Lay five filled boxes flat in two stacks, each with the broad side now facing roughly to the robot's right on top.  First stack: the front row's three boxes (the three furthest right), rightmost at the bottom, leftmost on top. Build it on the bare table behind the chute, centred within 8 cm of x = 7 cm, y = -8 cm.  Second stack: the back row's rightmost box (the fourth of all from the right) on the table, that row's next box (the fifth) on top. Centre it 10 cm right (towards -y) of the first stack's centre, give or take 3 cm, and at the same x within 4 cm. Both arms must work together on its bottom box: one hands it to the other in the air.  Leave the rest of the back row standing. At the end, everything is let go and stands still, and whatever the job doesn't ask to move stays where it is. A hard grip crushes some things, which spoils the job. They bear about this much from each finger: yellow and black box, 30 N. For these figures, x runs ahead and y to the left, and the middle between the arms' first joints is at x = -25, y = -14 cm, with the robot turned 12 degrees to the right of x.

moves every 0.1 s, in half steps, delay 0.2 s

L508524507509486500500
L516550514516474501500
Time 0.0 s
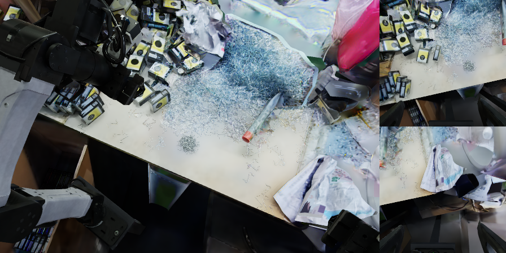C565 R576627258526589538581502442092 L466625338527588539581501441092

L515568512518460500500
L508570511521452500500
L504566516524446499500
L500566518524444499500
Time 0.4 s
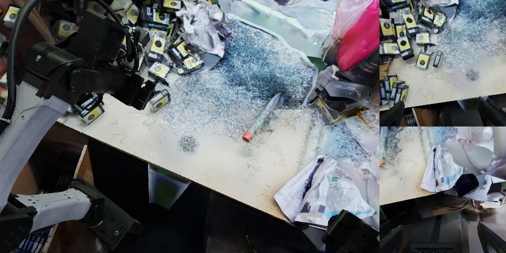C565 R576627258526589538581502442092 L472635341523583551587506450092

L498566522527442499500
L498564522527442499500
L496564522529442498500
L498566526529442498500
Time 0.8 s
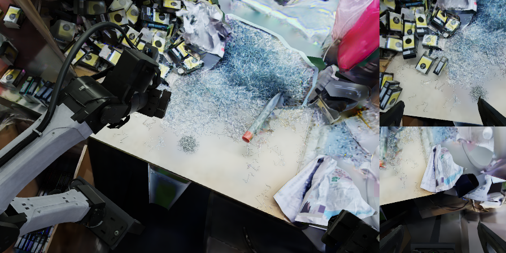C565 R576627258526589538581502442092 L476648344510575565595511472092

L497572524528442501500
L499570523530442500500
L501566522531444499500
L501562522533444498500
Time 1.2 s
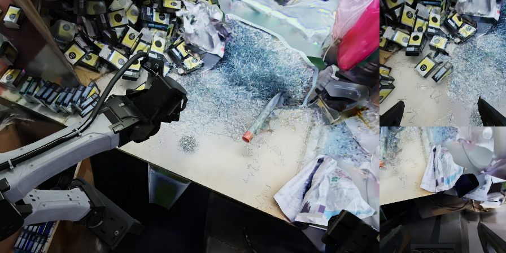C565 R576627258526589538581502442092 L480661347493567574599513498092

L502562521535444497500
L505560522537446496500
L504528520533460494500
L512512523535464488500
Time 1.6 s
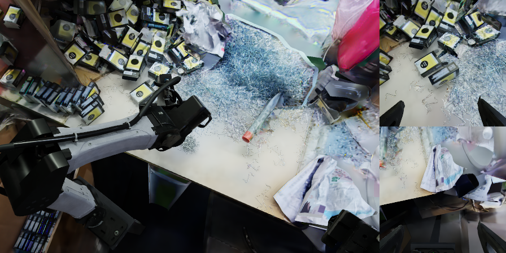C565 R576627258526589538581502442092 L481676350471557577596517523092

L517504523535468488500
L520516521532470492500
L512510514526478493500
L512504514525480491500
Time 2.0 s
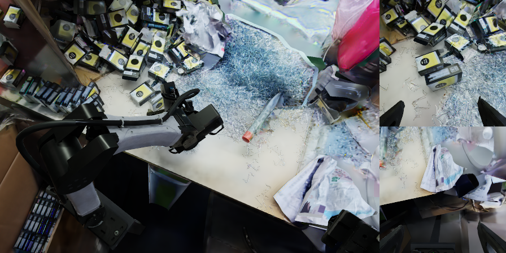C565 R576627258526589538581502442092 L482681352459549577591513540092

L514500513523482492500
L516506514520484494500
L515508512518488495500
L515504510517488493500
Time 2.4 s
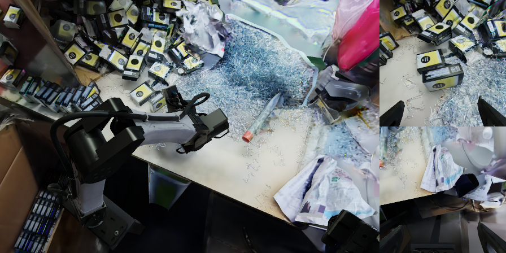C565 R576627258526589538581502442092 L483684354452544576587509549092

L514504509516490496500
L515506510516490496500
L514506509516492496500
L511500508513494495500
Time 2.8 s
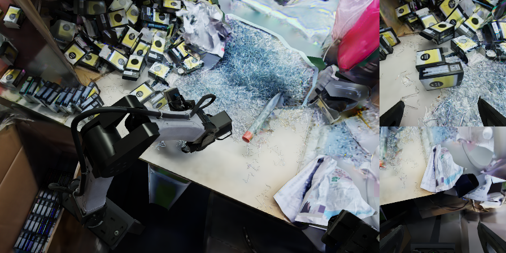C565 R576627258526589538581502442092 L484687355448541575583506555092

L510494506510498497500
L510490506509500500500
L509492504507500501500
L509492504507500501500
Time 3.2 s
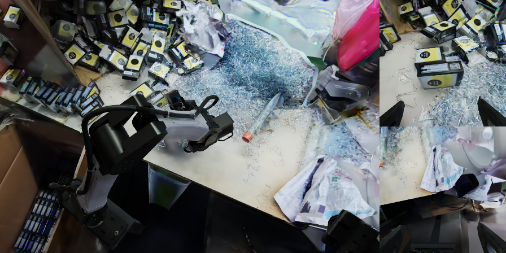C565 R576627258526589538581502442092 L484688355447540575582502557092

L506496503
L504498503
hold
hold
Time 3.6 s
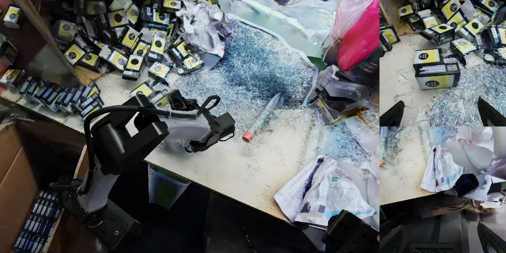C565 R576627258526589538581502442092 L485687355447538576582501557092

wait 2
L489506508498496501500
L477514517498492501500
L469518528498490501500
L463520538500488500500
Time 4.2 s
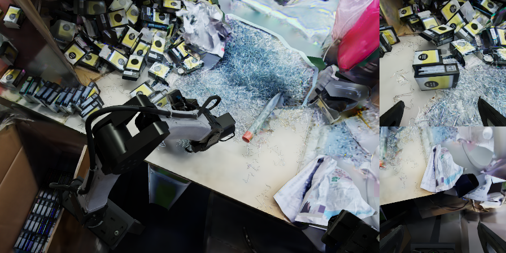C565 R576627258526589538581502442092 L485687356446537576582501557092

L461520537498488501500
L463518533496490505500
L469516528496492505500
L476514527496494505500
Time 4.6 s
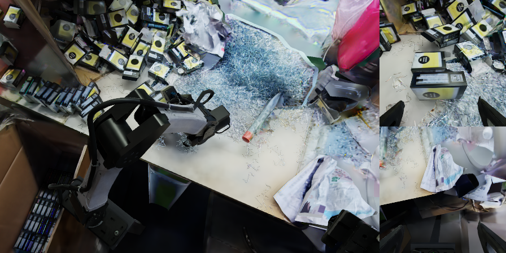C565 R576627258526589538581502442092 L480690361442538572578500563092

L483508520496496502495
L488504515498498501495
L490502512498500501493
L490502507496500502493
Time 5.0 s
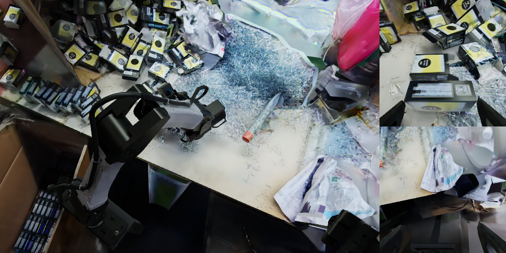C565 R576627258526589538581502442092 L478692364440538570576500565087

L488502504497500504493
L488502502497498504493
L488502502497498504493
L488502504498498501493
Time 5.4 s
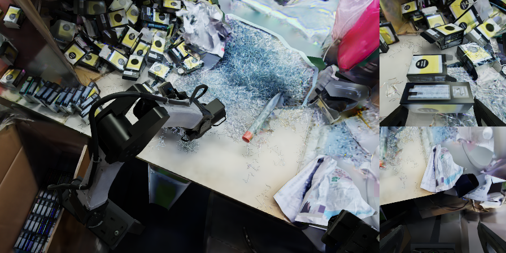C565 R576627258526589538581502442092 L478692365440538571576500564077

L490502503498498501493
L491502500496500502493
L495504498498500501495
L496504497498500501495
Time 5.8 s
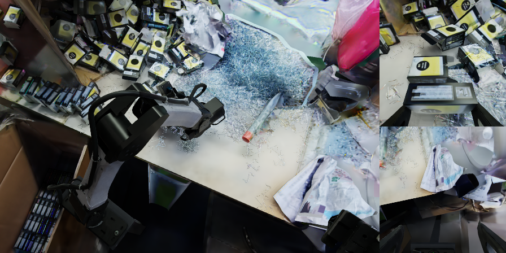C565 R576627258526589538581502442092 L477692365439537570576501565072

L499492494498500501506
L502480490
L511452483
L524426481502500495500
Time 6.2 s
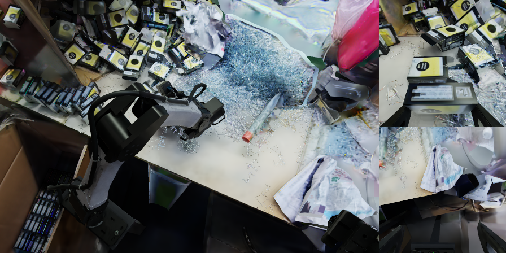C565 R576627258526589538581502442092 L476692365439537570576504565072

L532430492509500484500
L538442503517500477500
L527460504515500481500
L520470503510500485500
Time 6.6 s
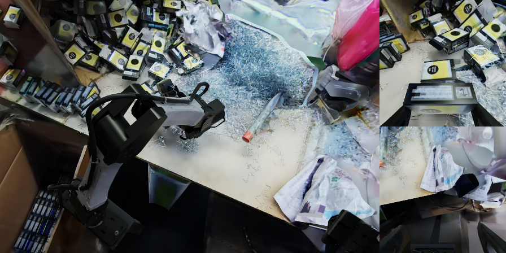C565 R576627258526589538581502442092 L476686362437537568575509565072

L520472503509500486500
L520472503510500488500
L517474502508500489500
L512480501507500492500
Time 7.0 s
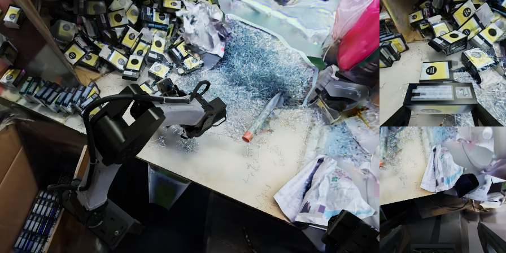C565 R576627258526589538581502442092 L477685362437538568575506565072

L505490502
hold
hold
hold
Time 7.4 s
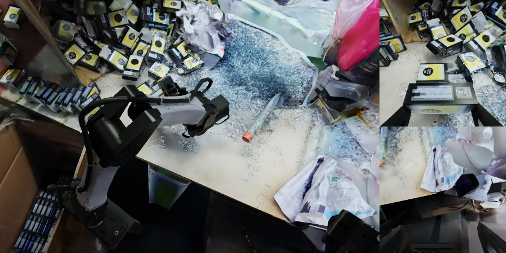C565 R576627258526589538581502442092 L479682363439538570575501566072

hold
L509496482486500491500
L518492466475500479500
L529488456469500467500
L535486450465500460500
L533492446462500462500
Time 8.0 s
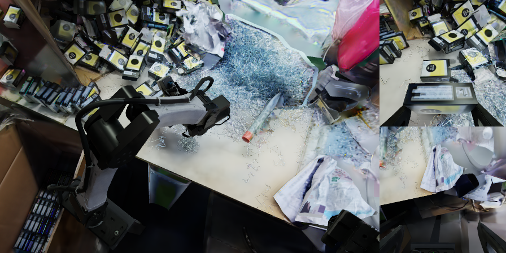C565 R576627258526589538581502442092 L481680359442548566576503565072

L534500444457500462500
L535504443455500463500
L537506442455500463500
L538506439455502463500
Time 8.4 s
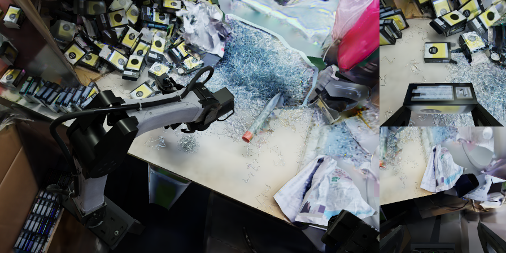C565 R576627258526589538581502442092 L485677351452569555575499566072

L538508439455502463500
L539508436455504463500
L539510436455504463500
L539512436454504461500
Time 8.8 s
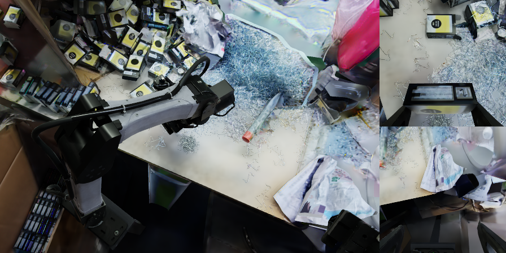C565 R576627258526589538581502442092 L490677343467586539574498567072

L537516437453504462500
L536520436453504462500
L532526436454502463500
L530532432452502464500
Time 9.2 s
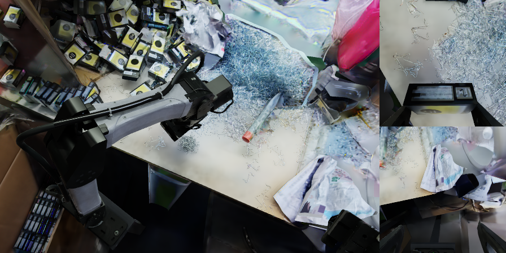C565 R576627258526589538581502442092 L496677334485597521574497567072

L529534430451502463500
L529534430451502463500
L528532429451504463500
L528530433451504463500
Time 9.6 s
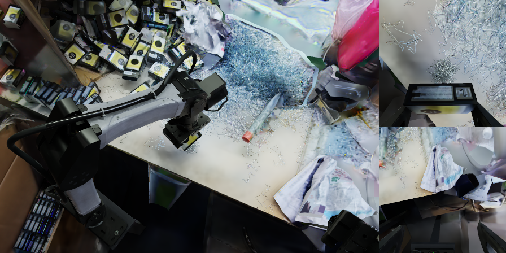C565 R576627258526589538581502442092 L501680326502600502573497568072

L525528439450504461500
L518534452462504470500
L513538461471504479500
L507538467480504488500
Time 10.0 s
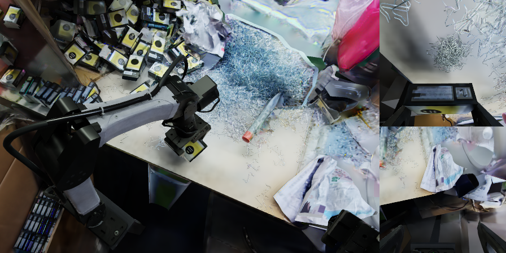C565 R576627258526589538581502442092 L504684319519597483573498568072

L504538473485502492500
L499538476486502496500
L498538479487502498500
L498538479487502500500
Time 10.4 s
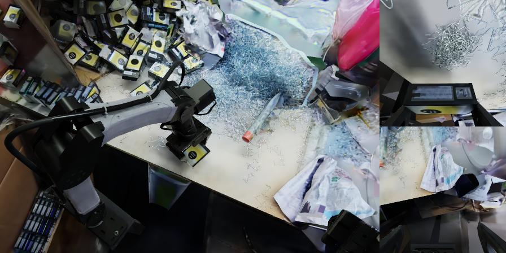C565 R576627258526589538581502442092 L506687317524595480573496568072

L498540479487502500500
L495542478487500500500
L492542477485500501500
L492536477486500503500
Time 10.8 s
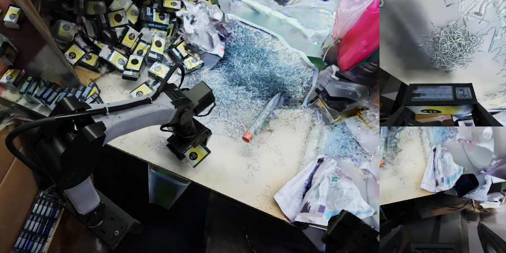C565 R576627258526589538581502442092 L507689317526594480573494568072

L494530480486502503500
L495530482488500502500
L495530482488500502500
L495528482488500502500
L493524483488500502500
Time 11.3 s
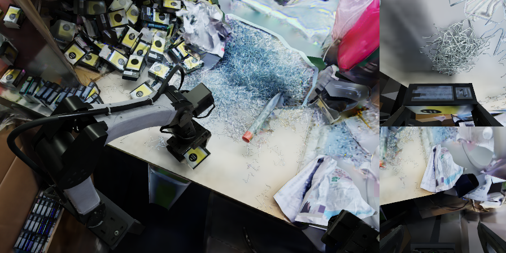C565 R576627258526589538581502442092 L506691316526594479573495568072

L497512490494500501500
L500504496
hold
hold
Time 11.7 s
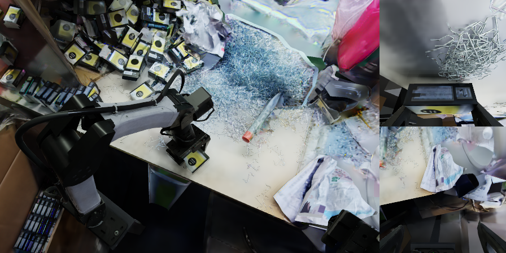C565 R576627258526589538581502442092 L506693314525593474573499568072

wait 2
L497506499498500501500
L496512497497500504500
L496518497496500505500
L495518496496500505500
L496512497497500504519
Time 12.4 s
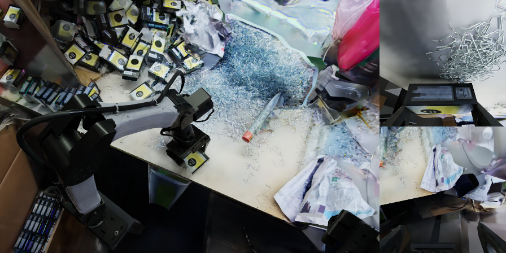C565 R576627258526589538581502442092 L505695314524593473573501568072

L497506499499502503519
L497506499499502503511
L497504499
hold
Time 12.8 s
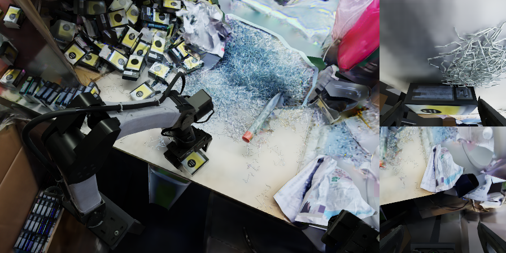C565 R577627258526589538581502442092 L505696313523593472573502568091

hold
L506464508509500491500
L517424516518500479500
L489416526529500491500
L460422535538500507500
L460454530532500513500
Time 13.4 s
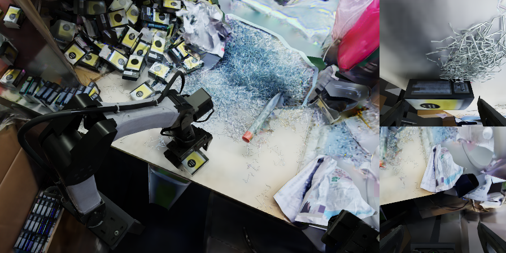C565 R577627258526589538581502442092 L506690314527593476573496568091

L449466541535500520500
L435464544538500525500
L421454551545498530500
L415452557549498533500
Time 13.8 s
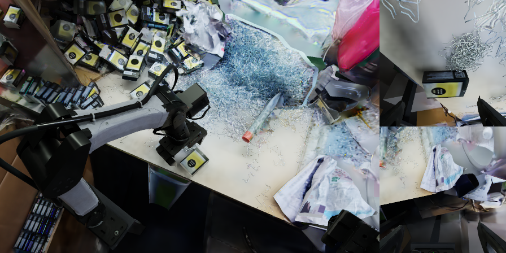C565 R577627258526589538581502442092 L498686316517598487574496567091

L437464547538498525500
L431470545537498528500
L420470545540498533500
L405468548545498537500
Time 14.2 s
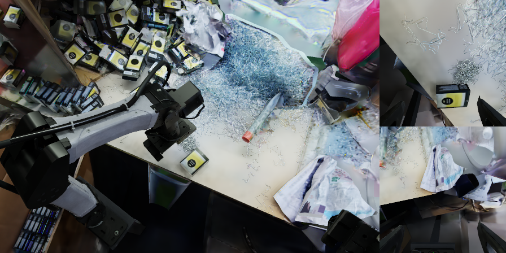C565 R577627258526589538581502442092 L489682321503600504575495566091

L401468552548498540500
L397474552549496542500
L394478552547496543500
L397482552547496543500
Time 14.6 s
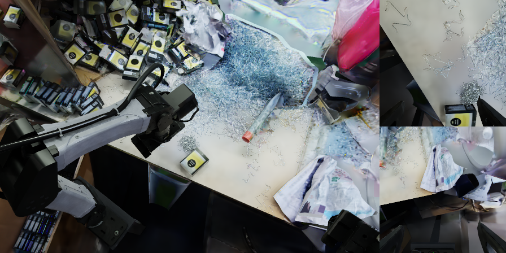C565 R577627258526589538581502442092 L476680326485597521575497566091

L400482555549498542500
L399486553550498544500
L397488550549498546500
L396492548548498547500
